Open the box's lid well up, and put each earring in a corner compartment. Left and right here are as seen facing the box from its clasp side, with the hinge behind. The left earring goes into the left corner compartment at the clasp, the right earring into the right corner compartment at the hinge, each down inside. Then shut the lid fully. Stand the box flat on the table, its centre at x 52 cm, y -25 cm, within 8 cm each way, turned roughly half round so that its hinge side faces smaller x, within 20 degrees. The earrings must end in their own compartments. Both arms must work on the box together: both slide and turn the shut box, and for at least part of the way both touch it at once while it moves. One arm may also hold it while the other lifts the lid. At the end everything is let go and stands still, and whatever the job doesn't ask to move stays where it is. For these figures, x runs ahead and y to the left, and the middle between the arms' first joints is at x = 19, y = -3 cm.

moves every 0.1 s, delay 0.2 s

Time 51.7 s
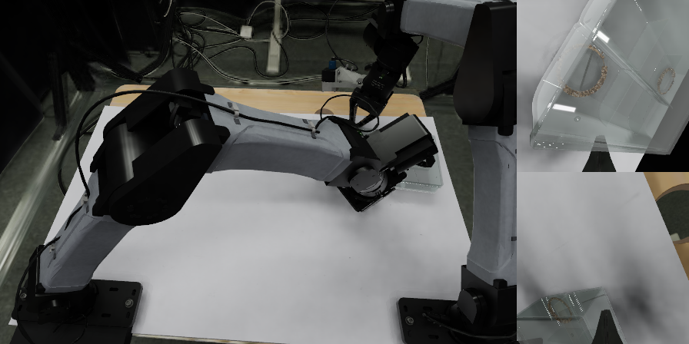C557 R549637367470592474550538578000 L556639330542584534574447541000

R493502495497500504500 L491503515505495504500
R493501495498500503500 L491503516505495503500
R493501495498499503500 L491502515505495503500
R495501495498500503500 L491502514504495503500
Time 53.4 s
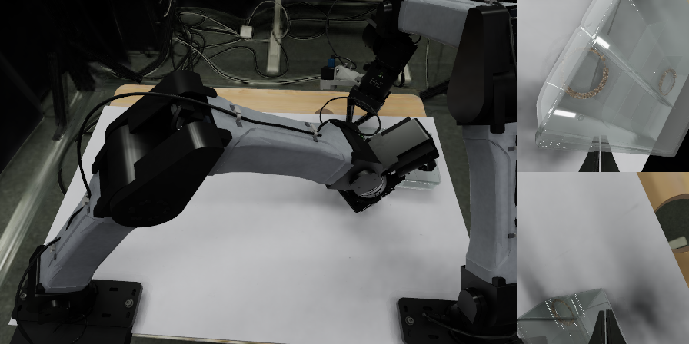C557 R547637368466590472549543576007 L553640331537584539575448541006

R553424501527522496524 L449434483499504497519
R559418494527524494518 L443435486498506499514
R561429484523523492527 L435452489498510507519
R563442476518523491520 L431465489497514512514
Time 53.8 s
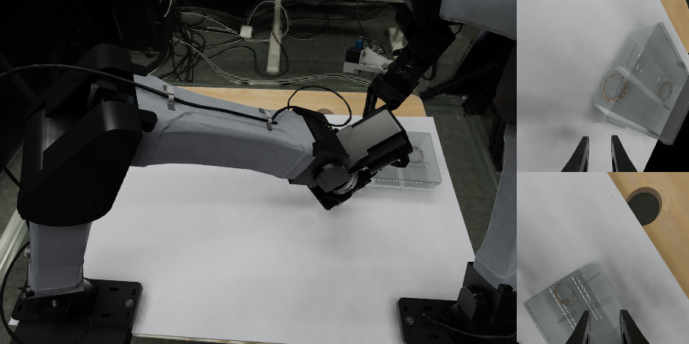C557 R557624367463592492561531573033 L536628330532584543575449543025

R564449472516523491528 L431472489497517515519
R565449472516523491520 L432473490497519516514
R559451475515520491522 L433473490496520517519
R552456477513517491513 L433474490496520517513
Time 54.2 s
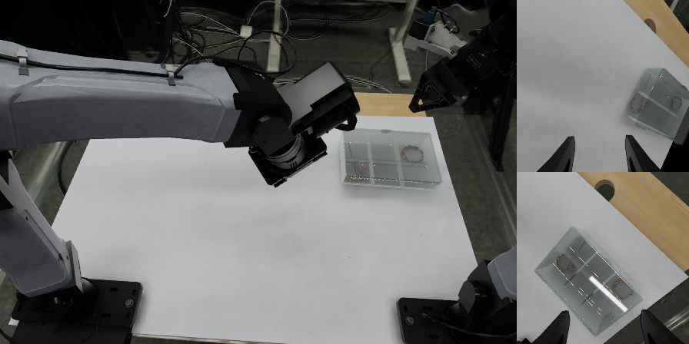C557 R576606357467593515577517561070 L511616332519589542584463539051

R538468483510513492510 L434476491497520517519
R528477487508509492505 L433477492497520517514
R518485492505505493500 L441480492498519515515
R514488495504504494500 L449483492498518513509
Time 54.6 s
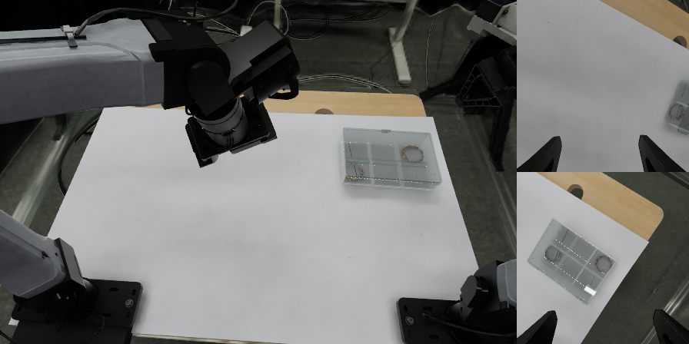C557 R589595350474592530587509548091 L486607334503592539594484530077

R511489498504503494500 L465489490497516510507
R511489498505502494500 L476494490497513507500
R511489499505502493500 L489499488496511503500
R510489498505502494500 L496501487496508500500
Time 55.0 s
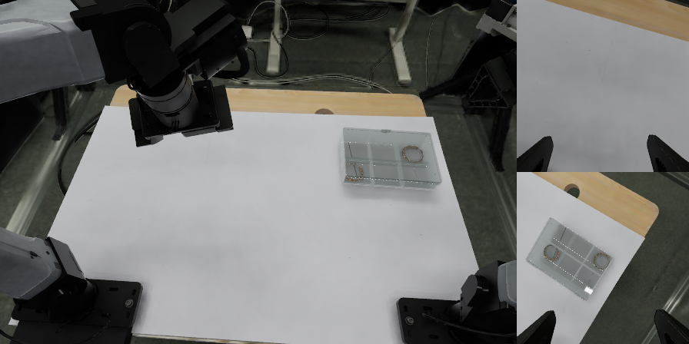C557 R591594349475592530588509546092 L469600336493592539598499520090

R508491499504502494500 L499502486496507498500
R506494501503501496500 L500502485496505498500
R504498501 L500502485496505498500
R502500501 L501502485496504498500
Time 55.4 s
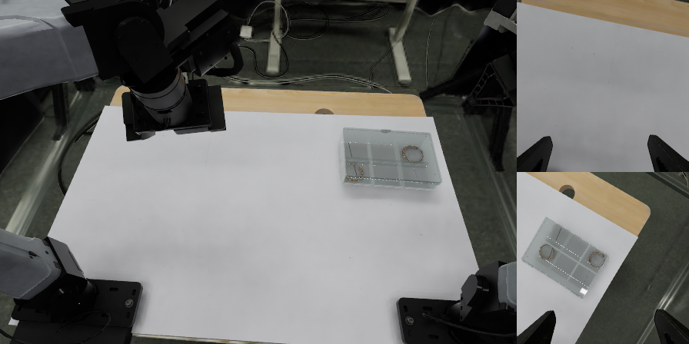C557 R592592349479592534589504545092 L467600336492591540599502516091

L502502487496504497500
L503502490496503497500
L504503493497502498500
L504502496
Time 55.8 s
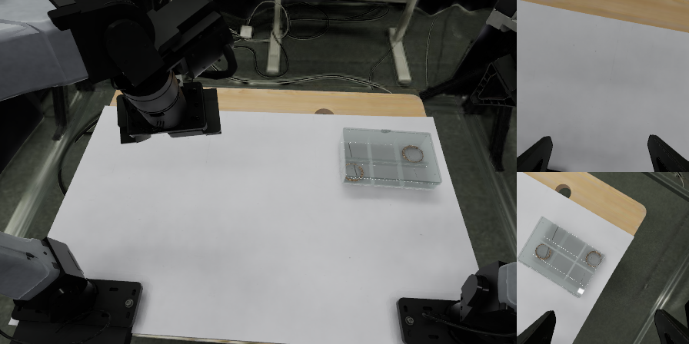C557 R593592349481592534589502545092 L466600334493592538599502514091

L502501497
hold
hold
hold
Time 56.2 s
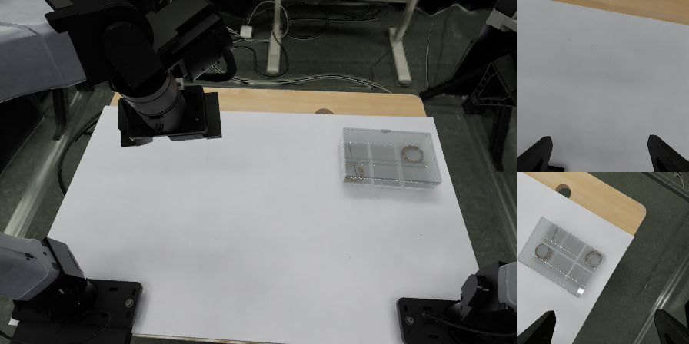C557 R593592349481592534589502545092 L467600333495593536599501513091

hold
hold
hold
hold
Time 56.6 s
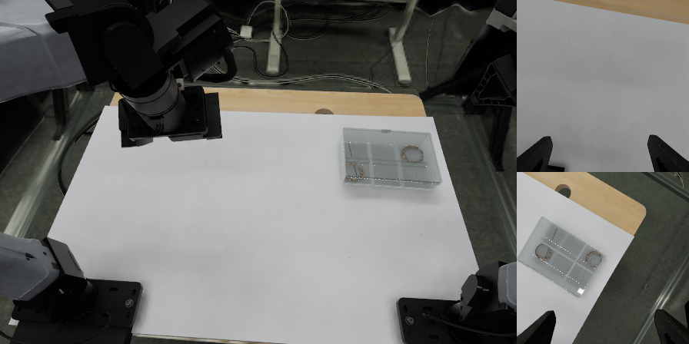C557 R593592349481592534589502545092 L467600333495593536599501512091

hold
hold
hold
hold
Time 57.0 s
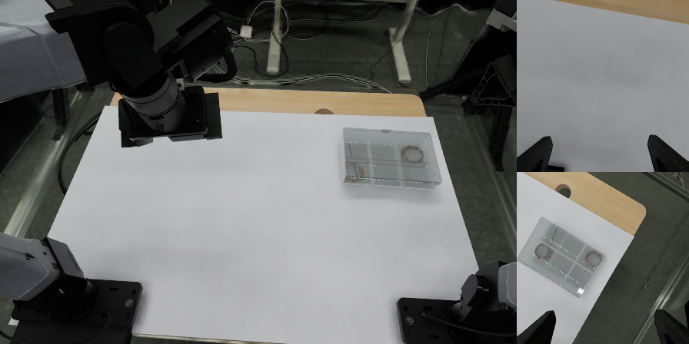C557 R593592349481592534589502545092 L467600333495593536599501512091

hold
hold
hold
hold
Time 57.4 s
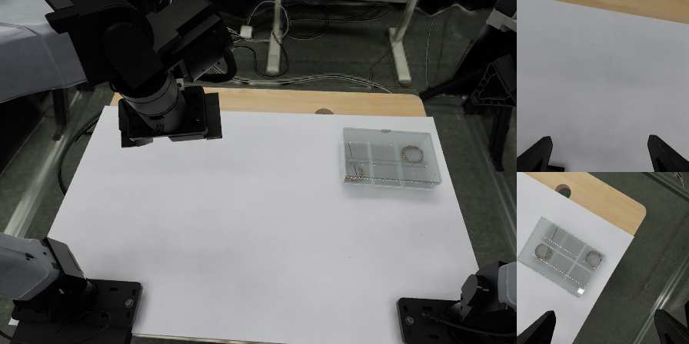C557 R593592349481592534589502545092 L467600333495593536599501512091

done
